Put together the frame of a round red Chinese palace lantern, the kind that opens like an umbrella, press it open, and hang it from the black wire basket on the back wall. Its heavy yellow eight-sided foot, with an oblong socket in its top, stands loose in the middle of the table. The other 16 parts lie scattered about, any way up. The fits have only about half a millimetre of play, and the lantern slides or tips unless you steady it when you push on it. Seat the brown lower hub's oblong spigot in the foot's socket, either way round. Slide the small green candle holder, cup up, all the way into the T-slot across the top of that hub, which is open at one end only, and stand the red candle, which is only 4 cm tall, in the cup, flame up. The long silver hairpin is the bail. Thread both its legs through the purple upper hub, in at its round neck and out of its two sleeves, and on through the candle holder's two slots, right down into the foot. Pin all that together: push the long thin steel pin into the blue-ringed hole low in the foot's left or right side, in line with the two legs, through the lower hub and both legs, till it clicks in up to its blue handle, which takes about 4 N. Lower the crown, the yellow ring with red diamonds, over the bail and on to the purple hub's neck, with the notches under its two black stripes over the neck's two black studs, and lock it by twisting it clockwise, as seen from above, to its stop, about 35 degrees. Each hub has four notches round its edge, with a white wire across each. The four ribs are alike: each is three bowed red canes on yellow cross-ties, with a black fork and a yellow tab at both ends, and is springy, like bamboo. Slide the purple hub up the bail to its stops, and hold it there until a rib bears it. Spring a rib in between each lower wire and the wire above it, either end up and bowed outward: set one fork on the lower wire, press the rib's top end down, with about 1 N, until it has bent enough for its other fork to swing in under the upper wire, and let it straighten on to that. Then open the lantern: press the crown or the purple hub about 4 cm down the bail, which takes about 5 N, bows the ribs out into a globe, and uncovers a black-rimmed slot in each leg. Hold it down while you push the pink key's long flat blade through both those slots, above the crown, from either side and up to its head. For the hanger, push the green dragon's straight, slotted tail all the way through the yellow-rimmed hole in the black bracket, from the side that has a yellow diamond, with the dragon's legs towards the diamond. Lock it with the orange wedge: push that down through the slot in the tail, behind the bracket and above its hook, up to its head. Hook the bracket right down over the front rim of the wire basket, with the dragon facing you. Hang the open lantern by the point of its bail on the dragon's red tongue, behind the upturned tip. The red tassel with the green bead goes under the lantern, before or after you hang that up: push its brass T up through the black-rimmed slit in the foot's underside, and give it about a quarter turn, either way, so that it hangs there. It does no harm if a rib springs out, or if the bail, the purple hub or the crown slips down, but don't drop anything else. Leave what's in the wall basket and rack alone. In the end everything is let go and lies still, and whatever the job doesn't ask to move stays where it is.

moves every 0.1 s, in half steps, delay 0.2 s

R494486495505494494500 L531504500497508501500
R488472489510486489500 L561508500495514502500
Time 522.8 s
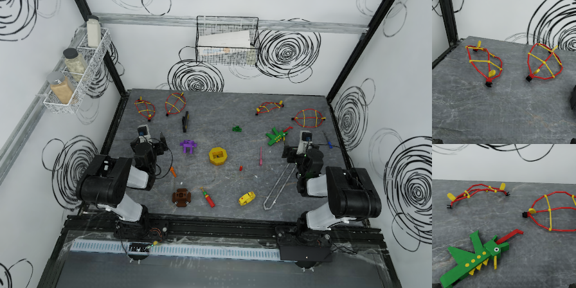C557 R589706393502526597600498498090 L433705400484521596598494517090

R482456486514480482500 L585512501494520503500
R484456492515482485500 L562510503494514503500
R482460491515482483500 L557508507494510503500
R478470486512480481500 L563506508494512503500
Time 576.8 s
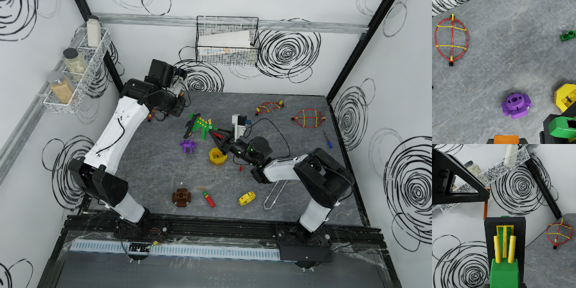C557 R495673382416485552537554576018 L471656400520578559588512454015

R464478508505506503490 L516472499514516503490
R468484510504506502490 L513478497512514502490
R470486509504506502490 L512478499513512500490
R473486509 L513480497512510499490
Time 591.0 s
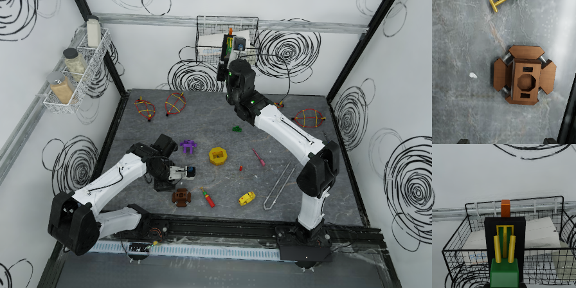C557 R515623426494497600599511506018 L462711344519598505508503400053

R512530520491512486490 L494524472491512504500
R511530517491510486490 L495518475492510503500
R508532515492510489490 L496516478492508503500
R506534514492508489490 L495514479492506503500
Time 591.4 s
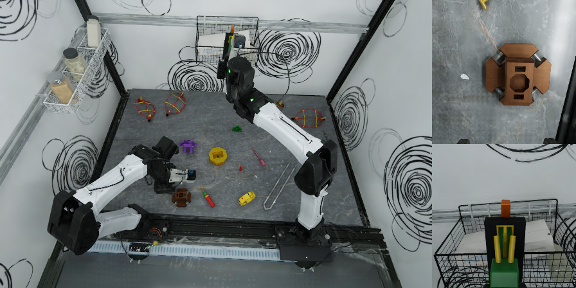C557 R516622428497497600600509503018 L462712343518598503505503400053

R504534513491508491490 L495514479492506503500
R504534513491508491490 L495514479492506503500
R503530513493506492490 L496512482495506502500
R503520508494504495490 L500508487496504500500
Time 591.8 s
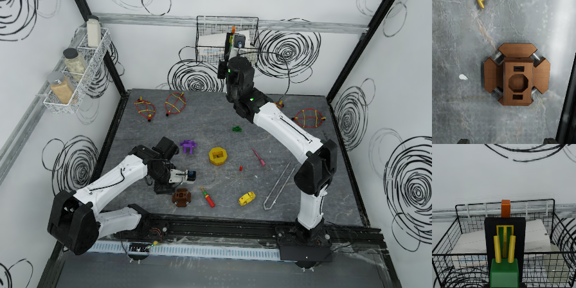C557 R517623428499499600600507501018 L461713342518598503504502400053

R504506502 L500502491
R503496499 L500500496
R503494499 L502498496
R501494498 L502498496
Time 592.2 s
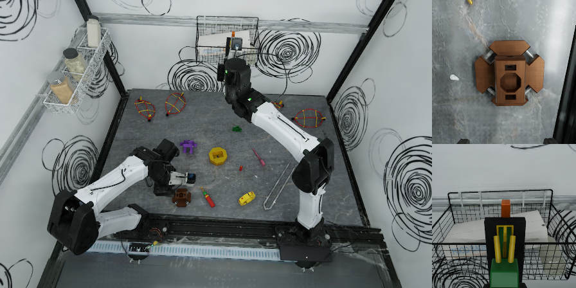C557 R517627430501502600600504499018 L461714341517599501502501400053

R500496500
R500496500
R500496500
hold
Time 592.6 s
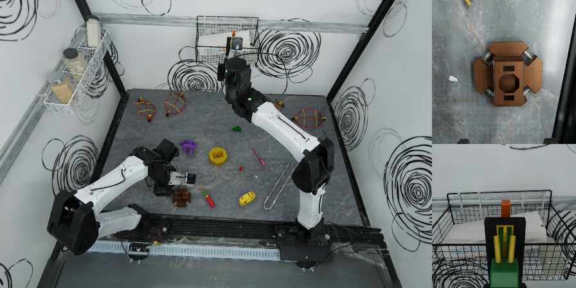C557 R517627430501502600600504499018 L461714340518598500502500400053

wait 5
R498498512
R496498525503500499490
R496502534
R493512535
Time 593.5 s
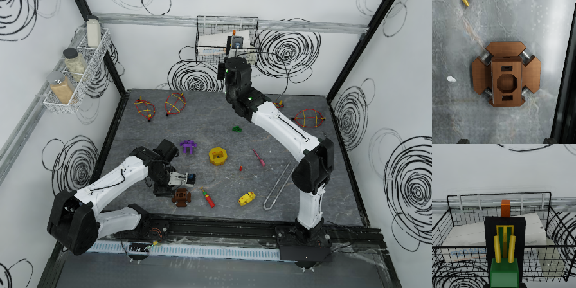C557 R518624431501500600600506499018 L461714340518598500502500400053

R490516528
R488514523
R488514514498496495490
R490514515498496495490
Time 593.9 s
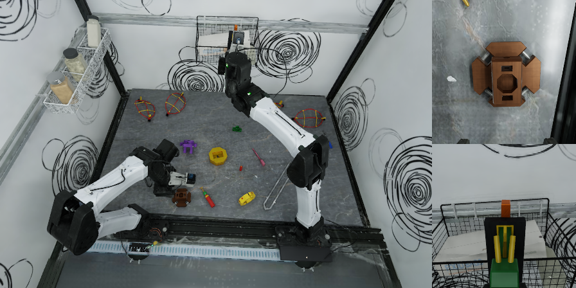C557 R518624435503499600600507497018 L461714340518598500502500400053

R491518518497496494490
R491516522497496494490
R492516516496496495490
R492518516
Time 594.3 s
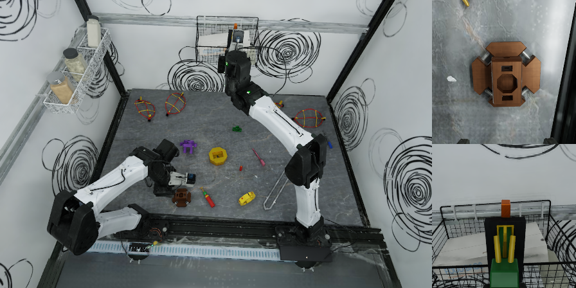C557 R518624437503499600600506497018 L461714340518598500502500400053

R493518514
R493520514
R493520514
R493520514
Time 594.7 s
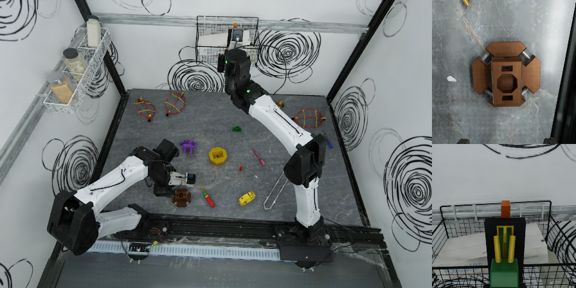C557 R518624437503499600600505497018 L461714340518598500502500400053

R494520512
R492520512
R492520512
R492520512
R492520512
R493520510
R493520510
R491520513502498496490
R489522517506496497490
R486532513504496497490
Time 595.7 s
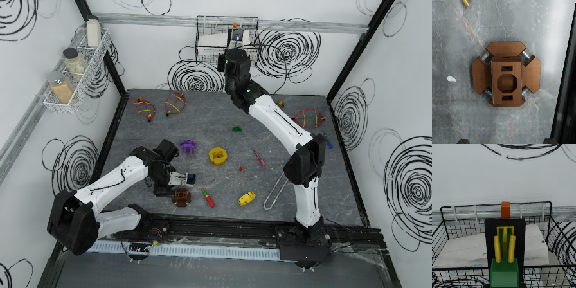C557 R518623437503499600600505497018 L461714340518598500502500400053

R485544508
R484548505
R486554502496496495490
R490546497496498495490
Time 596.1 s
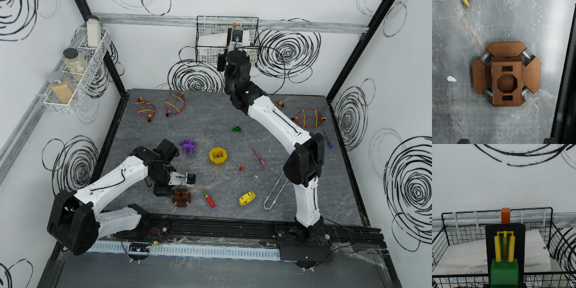C557 R517625439502494600600506499018 L461714340518598500502500400053

R491548495493498496490
R491552495491498495490
R489558494489498494490
R490558493488498494490
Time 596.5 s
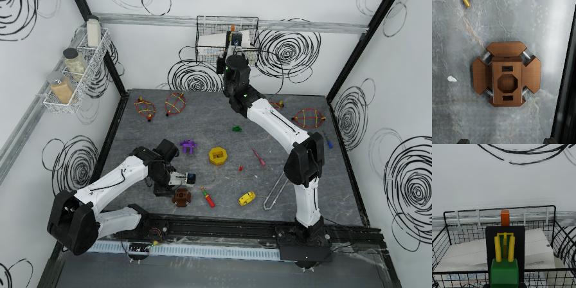C557 R517626438502491600600507499018 L461714340518598500502500400053

R492552494486498493490
R493550496485498490490
R493548496485498490490
R493548496485498490490
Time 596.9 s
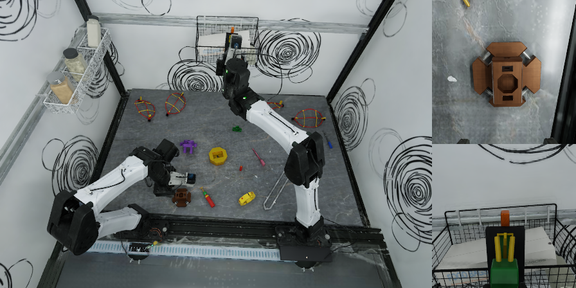C557 R516627438502490600600508499018 L461714340518598500502500400053

R493548496485498490490
R493548496485498490490
R493548496485498490490
R493548496485498490490
R493548496485498490490
R493548496485498490490
R493548496485498490490
R493548496485498490490
R493548496485498490490
R500500500500500500490
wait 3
R500502500496500495490
R501502498493500492490
R501508498493500492490
R499514497494498495490
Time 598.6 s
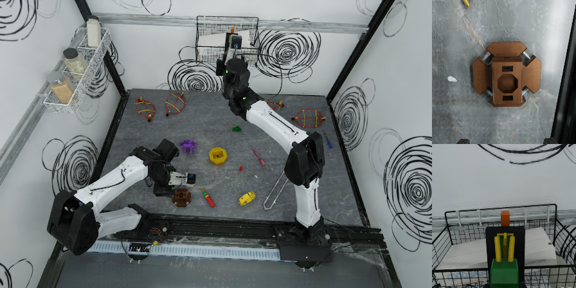C557 R516627438502490600600508499018 L461714340518598500502500400053

R497520496496498495490
R497526496497498494490
R497528496
R496532495498498495490
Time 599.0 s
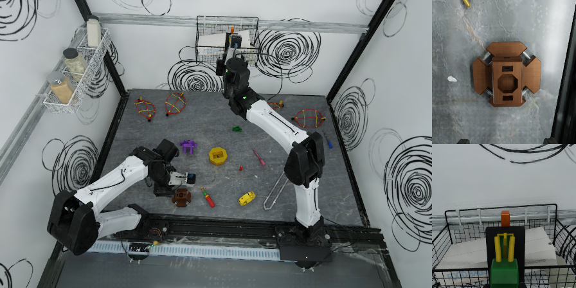C557 R516627438501490600600507499018 L461714340518598500502500400053

R496536495496498495490
R496536495494498495490
R496536495492498494490
R495534497492498494490
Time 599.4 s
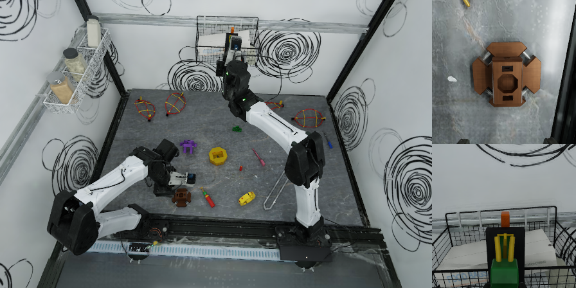C557 R516627438502487599600508499018 L461714340518598500502500400053

R495534497490498493490
R495534497490498493490
R495534497490498493490
R495534497490498493490
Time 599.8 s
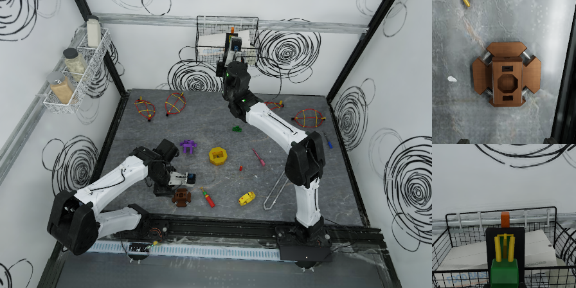C557 R516627438502486599600508499018 L461714340518598500502500400053

R497528496491500495490
R500518496491500495490
R500516496491500495490
R500514496493502496490
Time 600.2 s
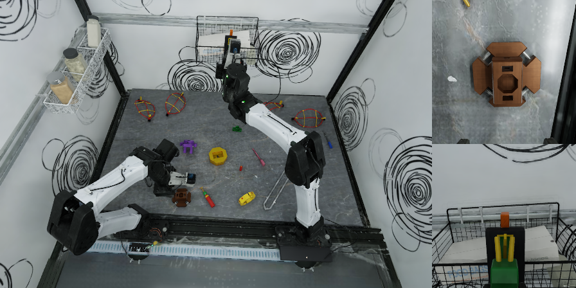C557 R516630438500488599600507501018 L461714340518598500502500400053

R502506496
R505502496
R505502496
R502502496
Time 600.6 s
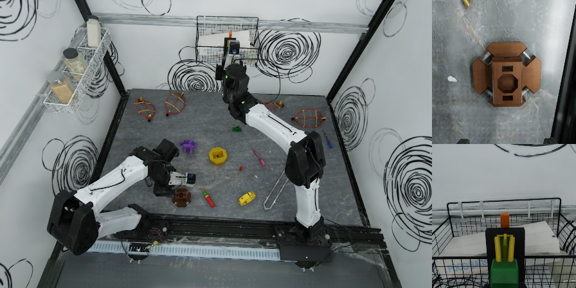C557 R515631438500490599600505501018 L461714340518598500502500400053

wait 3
R503502499
R504502500
R504502500
R504502500
R504502500498502499516
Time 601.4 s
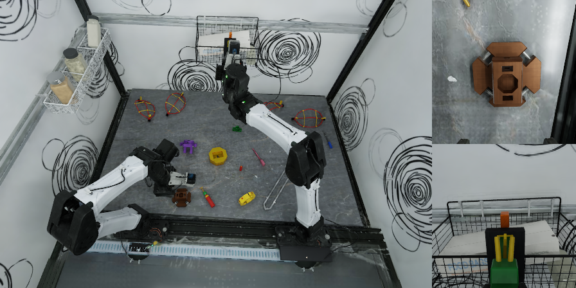C557 R516631438499490600600505501018 L461714340518598500502500400053

R504502502498502499516
R502500501500502500514
R496480498508498506500
R496474498512496508500
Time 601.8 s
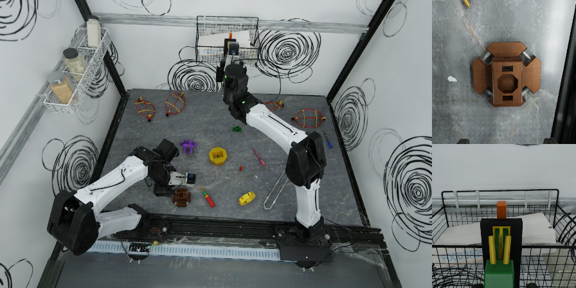C557 R516635438502496600600501498033 L461714340518598500502500400053

R496474498512496508500
R496476498510496507500
R494482499509496505500
R496488500505496503500
